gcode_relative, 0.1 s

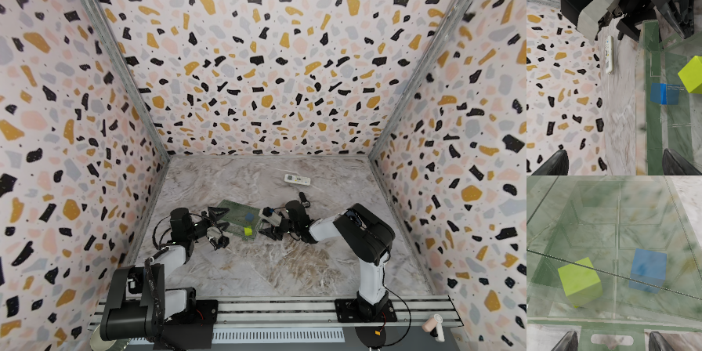R 307 47 32, 23 85 -47, 96 -27 -1, 51. L 296 188 129, 59 -76 -28, -33 9 -94, 68. Camera -129 50 868, 65 -1 -76, -1 -100 0

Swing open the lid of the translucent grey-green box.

T1 G91 G1 X0.4 Y0.0 Z0.2 A0.0 B0.0 C0.0 S23.8
T2 G91 G1 X6.0 Y-1.6 Z-1.5 A0.0 B-0.5 C0.0 S68.0
